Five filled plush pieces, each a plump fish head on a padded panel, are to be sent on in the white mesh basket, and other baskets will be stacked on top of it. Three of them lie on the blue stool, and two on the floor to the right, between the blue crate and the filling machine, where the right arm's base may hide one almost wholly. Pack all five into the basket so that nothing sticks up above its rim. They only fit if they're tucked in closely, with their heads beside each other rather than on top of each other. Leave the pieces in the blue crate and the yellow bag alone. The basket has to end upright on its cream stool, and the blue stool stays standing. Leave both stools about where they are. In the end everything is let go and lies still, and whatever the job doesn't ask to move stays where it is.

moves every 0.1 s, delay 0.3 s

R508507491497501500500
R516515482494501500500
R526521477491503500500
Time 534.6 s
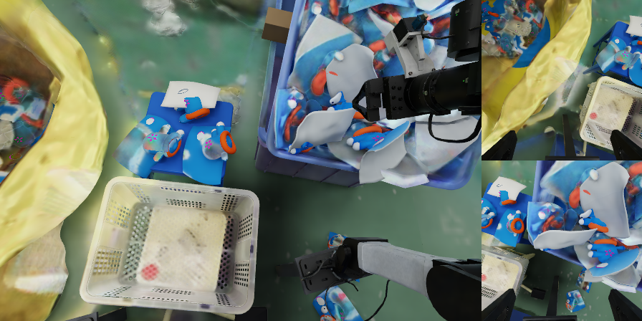C567 R579605327490588546598499522095 L394607281488590543597501526095

R530522476491504500500
R530521477491504500500
R530523478490503500500
R524518481492502501500
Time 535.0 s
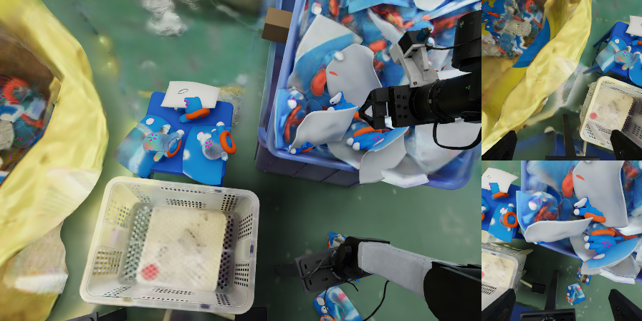C567 R586610323494591541599500517095 L394607281488590543597501526095

R523520483491502502500
R523523484490502503500
R526528484488503504500
R520524488490501504500
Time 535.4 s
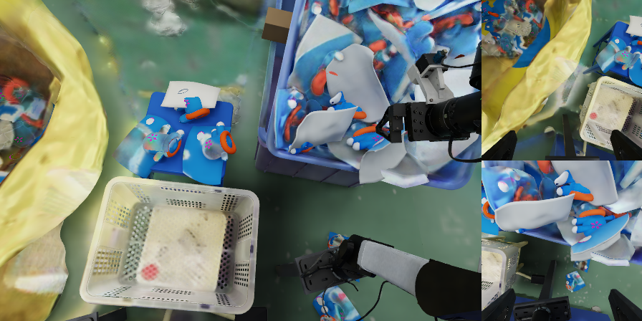C567 R597617318498594533600499508095 L394607281488590543597501526095

R521522488492501504500
R525519487495502503500
R531521486496504502500
R523516490497502502500
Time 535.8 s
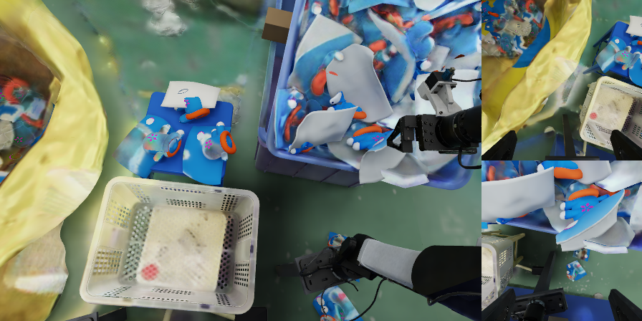C567 R607624315498597523600502502095 L394607281488590543597501526095

R522517490497501502500
R524518487497501502500
R529523482496503503500
R522519485496502503500
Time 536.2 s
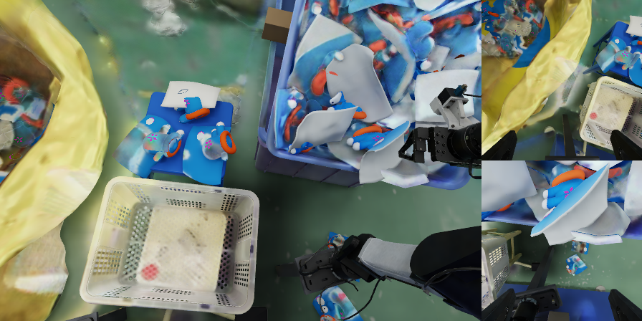C567 R616630310499598519600502495095 L394607281488590543597501526095

R521519485497501503500
R522520483497502502500
R526523479496503502500
R521520483497502502500
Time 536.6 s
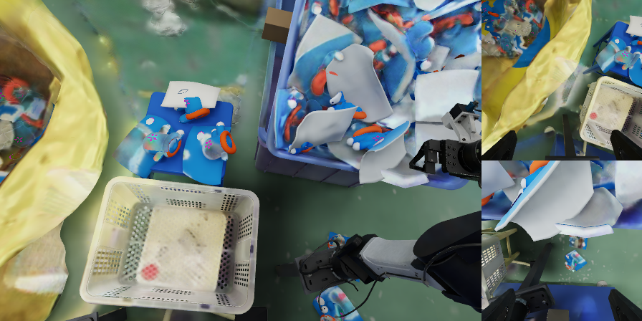C567 R626636306498599516599504489095 L394607281488590543597501526095

R520521483497501502500
R521523481498502502500
R524527477498503502500
R518522482498502502500
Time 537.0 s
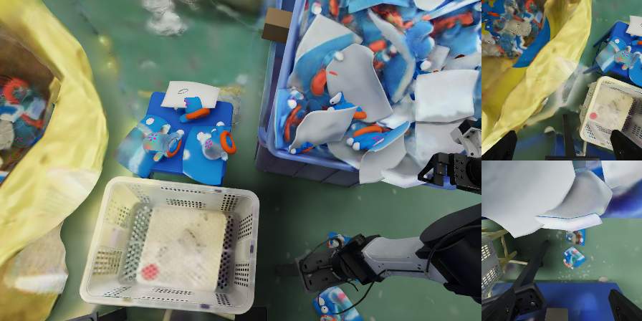C567 R634643300499599513598504483095 L394607281488590543597501526095

R517523484499501502500
R517525483500501502500
R519531478501502503500
R513524483501501503500
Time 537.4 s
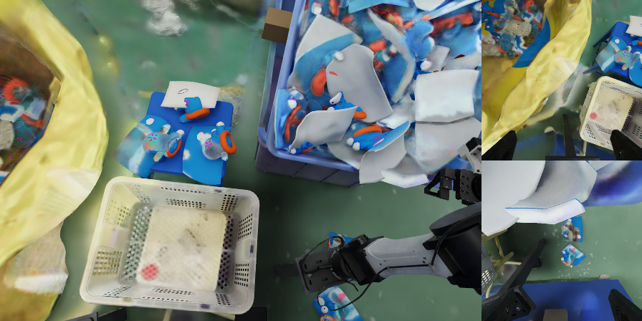C567 R642650294499599512597504477095 L394607281488590543597501526095

R512524486502500502500
R512525486503500502500
R513533482504501503500
R513537478504502503500
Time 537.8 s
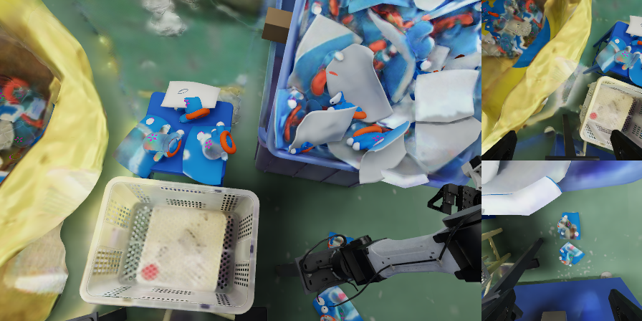C567 R649658287499599511596504473095 L394607281488590543597501526095

R513537479504501502500
R513535481504500500500
R510525488504499500500
R507527489503499500500
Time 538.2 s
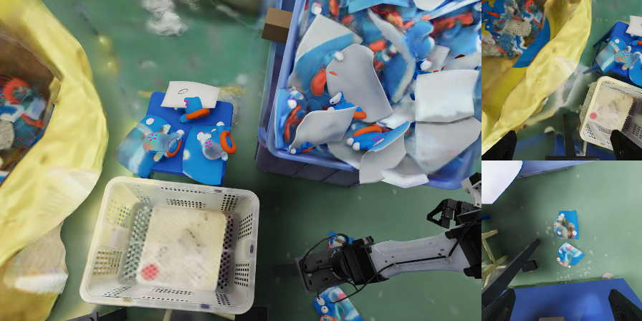C567 R653668280498599513595506469095 L394607281488590543597501526095

R507531489503499500500
R506538485503500501500
R503530489503500502500
R502531492502498501500
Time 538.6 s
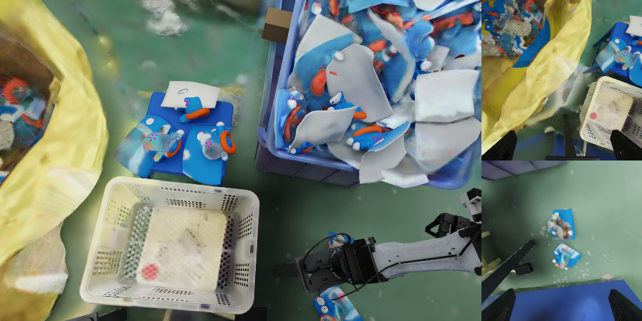C567 R658677274500599514594504467095 L394607281488590543597501526095

R501533495501497500500
R499540493500497501500
R496545493499497501500
R498545495498496500500
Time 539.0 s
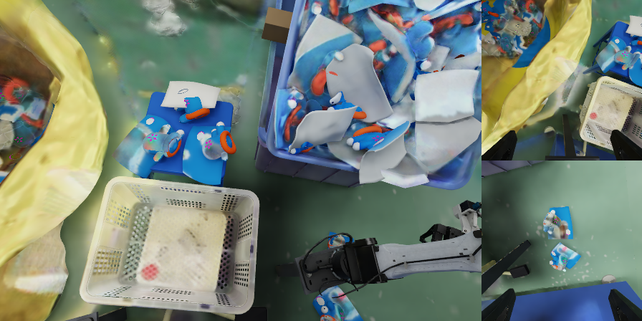C567 R660687270501599514594504466095 L394607281488590543597501526095

R498541497498496499500
R498542500499495499500
R496543503499494499500
R495542505499493499500
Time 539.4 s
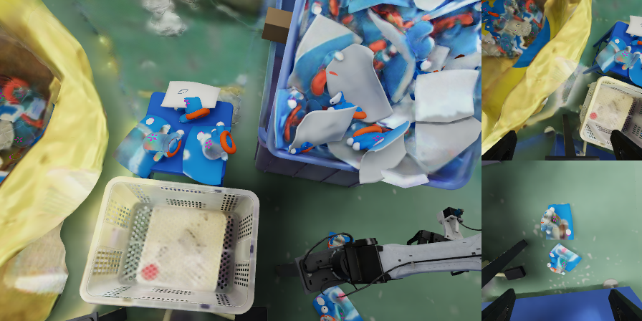C567 R659701268500599512595504469095 L394607281488590543597501526095

R492543507498492499500
R492543510498492499500
R491541509499492499500
R494542510499492498500
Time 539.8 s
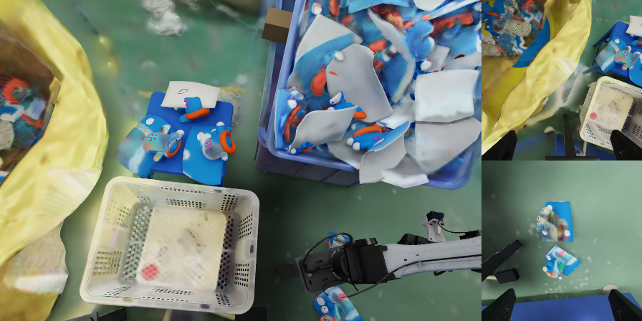C567 R658714268501599511596502472095 L394607281488590543597501526095

R497542511499491497500
R500540512499491496500
R499540513499491497500
R497540512499491497500
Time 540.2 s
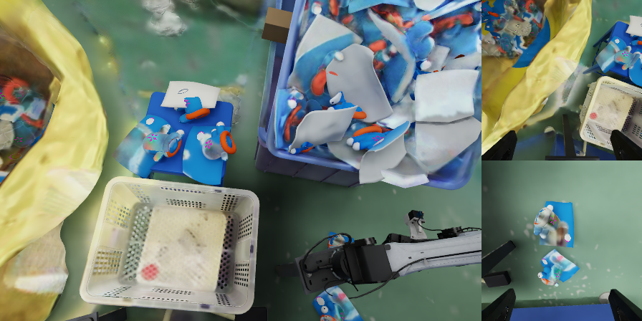C567 R656728271502600509598500480095 L394607281488590543597501526095

R493541511499491498500
R487543510499490499500
R484544509499490500500
R485543509499490500500
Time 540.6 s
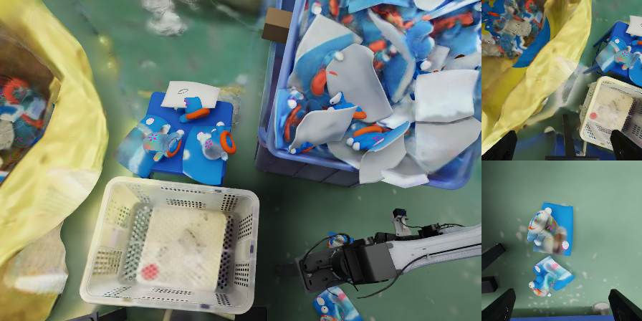C567 R655740275505600508599496488095 L394607281488590543597501526095

R484543509499490500500
R483542508499491500500
R482540507499491501500
R479541506499492502500
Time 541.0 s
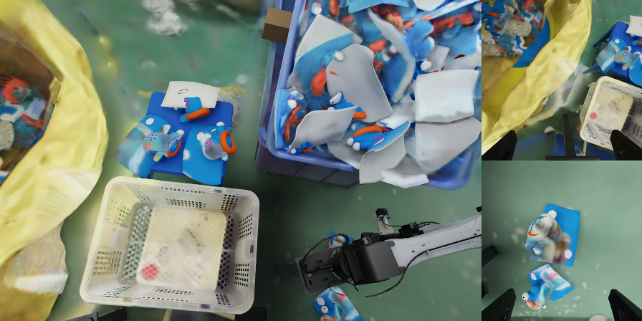C567 R652754278505600508600495497095 L394607281488590543597501526095

R479541506499493502500
R480534504499494503500
R482531503499496503500
R483527502499497504500
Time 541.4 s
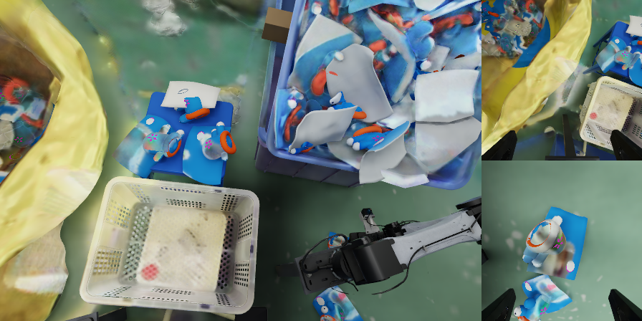C567 R648767281506600508600493505095 L394607281488590543597501526095

R485526502499498504500
R483523500499499505500
R482520497498499506500
R481517495498500506500
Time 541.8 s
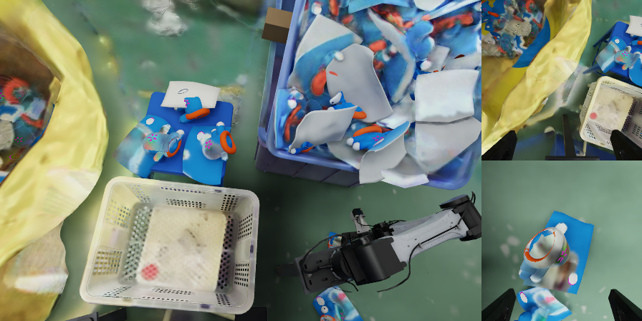C567 R647777283507599508599492509095 L394607281488590543597501526095

R481515495498500507500
R479513494498500507500
R482512495498500507500
R484511496498500506500
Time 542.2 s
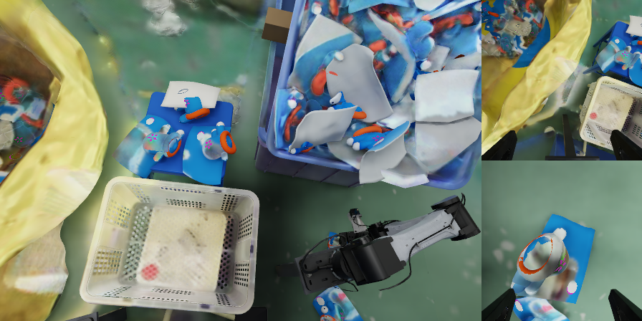C567 R647782284508599508599491510095 L394607281488590543597501526095

R486511497498500506500
R484509496498500506500
R481507495498500507500
R478506494498500507500
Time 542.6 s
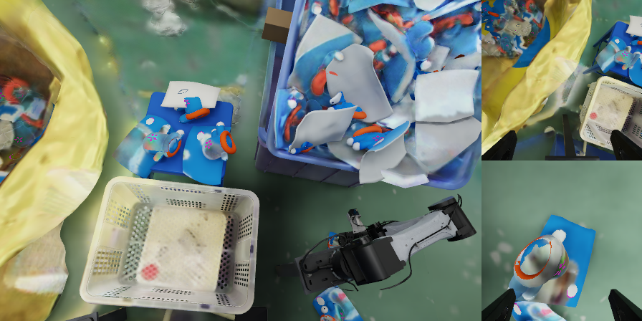C567 R648784284508599509599491510095 L394607281488590543597501526095

R478506494498500507500
R478506494498500507500
R478506494498500507500
R480505495498500506500
R486503496499501505500
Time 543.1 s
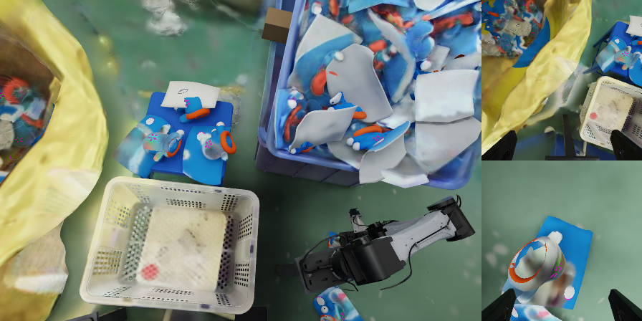C567 R649785284509599509599490511095 L394607281488590543597501526095

R493501498
hold
hold
R502499501
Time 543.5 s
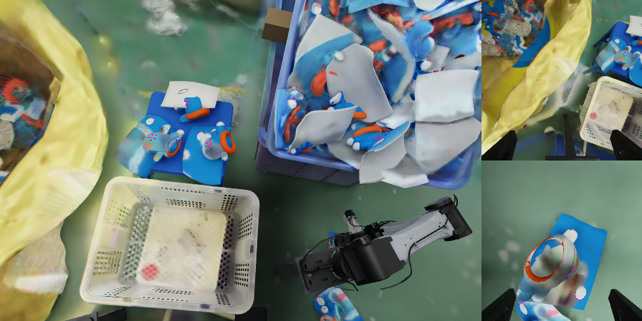C567 R644786283503600507599496511095 L394607281488590543597501526095

R502499501
R502499502
R502499502
R502499501
R502499501
R502499501
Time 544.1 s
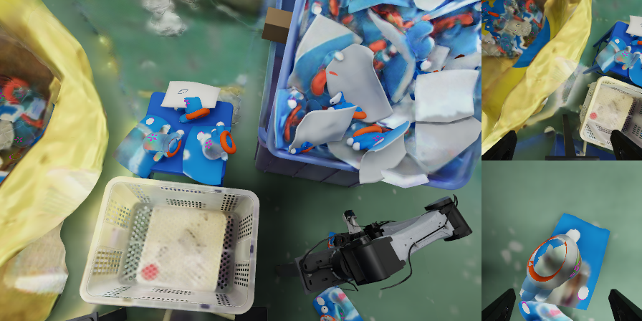C567 R643786283503600507599497510095 L394607281488590543597501526095

hold
R502505505503499498500
R502511509505499498500
R500519508504499498500
R494525504
R491525502501500501500
R490523501
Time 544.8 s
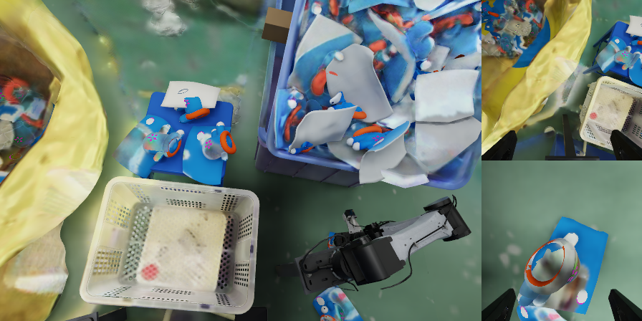C567 R644788284503600509599496510095 L394607281488590543597501526095

R493519501500500502500
R495515501
R495513501
R494512501
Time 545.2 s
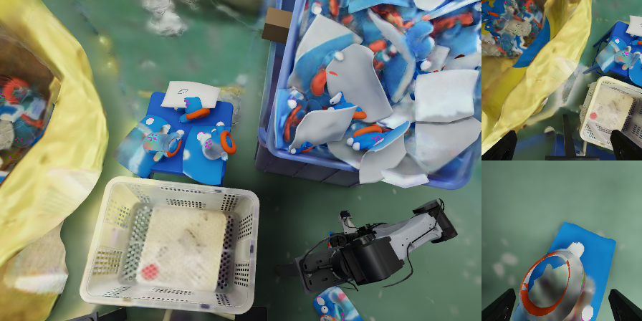C567 R643795285503599511599495510095 L394607281488590543597501526095

R493511500
R493511500
R494511500
R494509500
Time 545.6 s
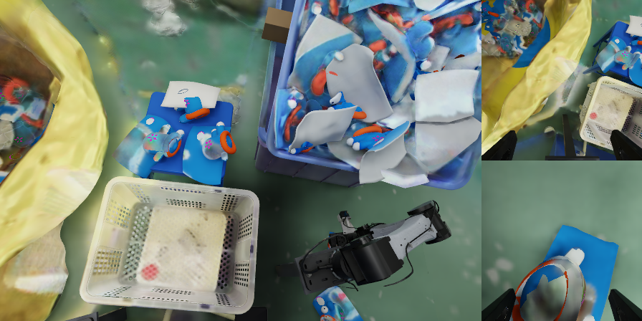C567 R643799286504599511599495510095 L394607281488590543597501526095

R494506500
R494504500
R495503500
R494503499
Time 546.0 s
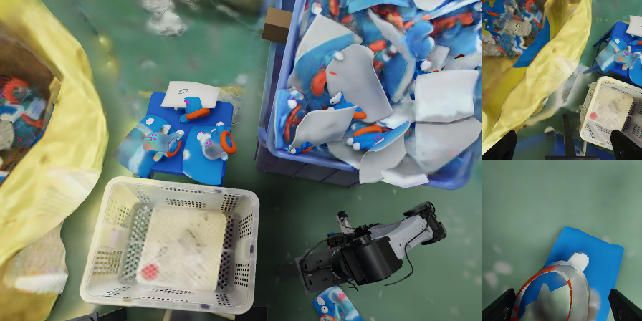C567 R643801286503599511599496510095 L394607281488590543597501526095

R494502499
R497502499
R500501500
hold
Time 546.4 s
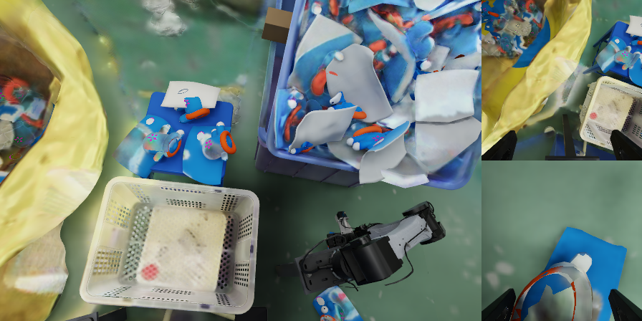C567 R642802286502599510599497510095 L394607281488590543597501526095

hold
hold
hold
R500500500500499499460
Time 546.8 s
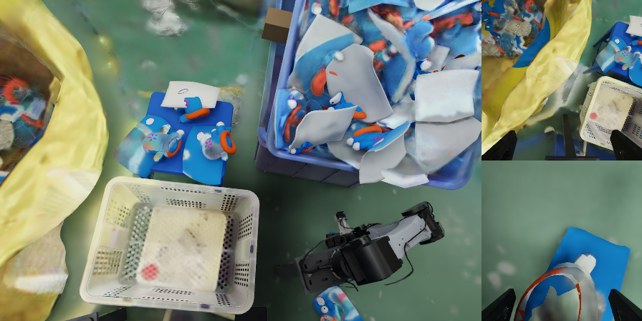C567 R641802285501599510599498510095 L394607281488590543597501526095

R500500500500499499460
R501500500500500499460
R504499501500500498460
R503499501500500498460
R504500500499500498464
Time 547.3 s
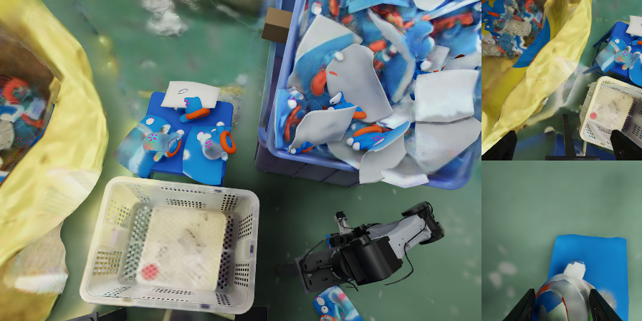C567 R641802286501599510599498510051 L394607281488590543597501526095

R506500500499500498468
R505500499499500498470
R503500498499500499472
R503499498499500499473
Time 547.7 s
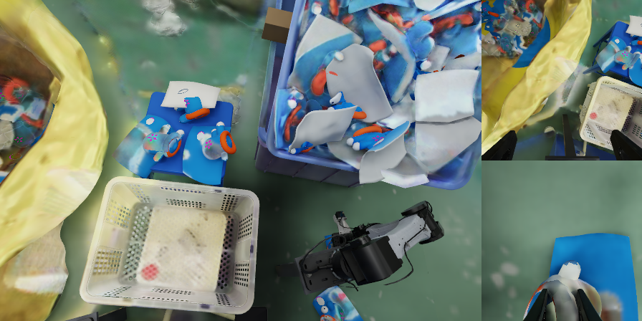C567 R640802286500599511599499511030 L394607281488590543597501526095

R502499499500500499473
R502500499
R513486503501500496490
R522473507502500493490
R521463506502499494490
R524459507503499495478
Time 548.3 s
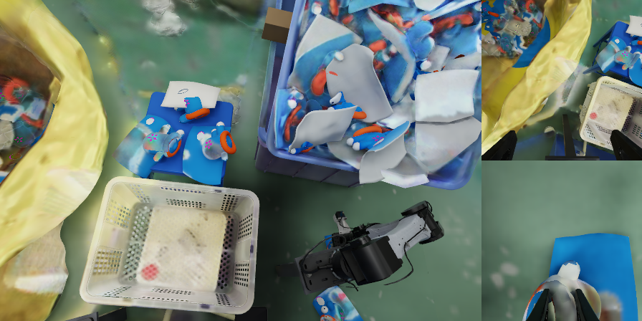C567 R640802286501599511599498511027 L394607281488590543597501526095

R521455503503499497500
R513453498503500500500
R507449491502503504500
R506446488501505507500
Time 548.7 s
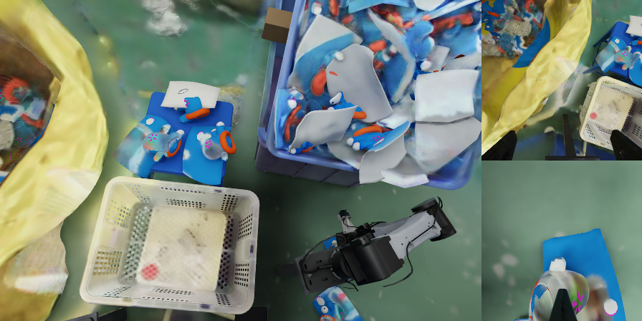C567 R643793286505599510599494511000 L394607281488590543597501526095

R511440489501508507500
R514436490502509506500
R514434490501510506500
R511434489501510506500
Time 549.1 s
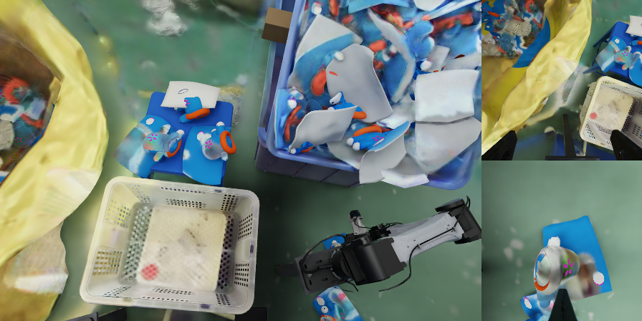C567 R645778281503600509600496506000 L394607281488590543597501526095

R508434488500510506500
R505434487500510506500
R503434487500510506500
R502435488501510506500
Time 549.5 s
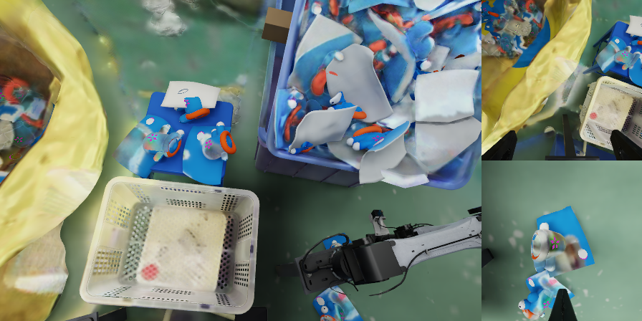C567 R653757278504600509600496497000 L394607281488590543597501526095

R500435489502510506500
R498434489503510507500
R495434491504509507500
R493433493505508507500
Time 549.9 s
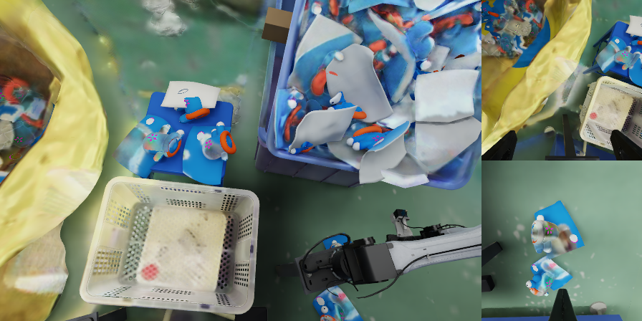C567 R658737273505600508599496488000 L394607281488590543597501526095

R497432498505506504500
R502430503505505502500
R501435506505504502500
R500439507505504502500
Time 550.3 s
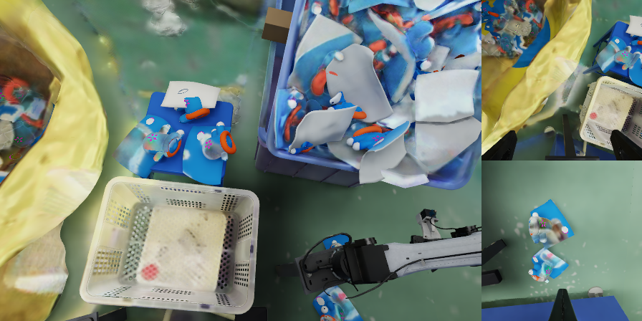C567 R663716269508599508598494479000 L394607281488590543597501526095

R495455507505503503500
R490467508504502505500
R489481507504501505500
R491488507504501505500
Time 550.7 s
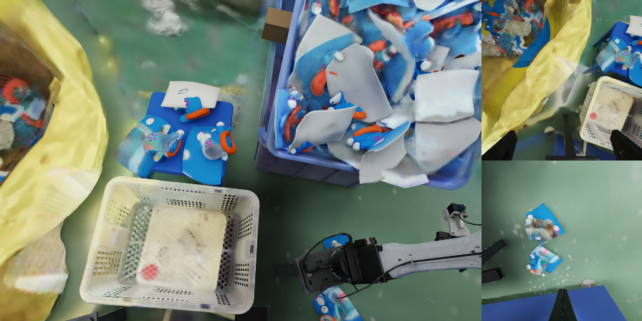C567 R668697269513599509597490476000 L394607281488590543597501526095

R494490507504501503500
R497490507504501502500
R499490507504501501500
R499490507504500500500
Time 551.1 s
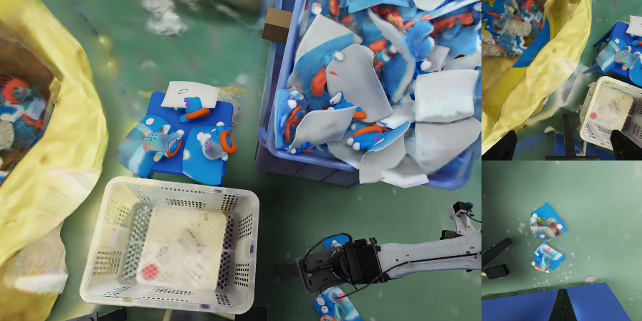C567 R666693269509599509597493475000 L394607281488590543597501526095

R500491506504500500500
R500493505503500500500
R500496503
hold
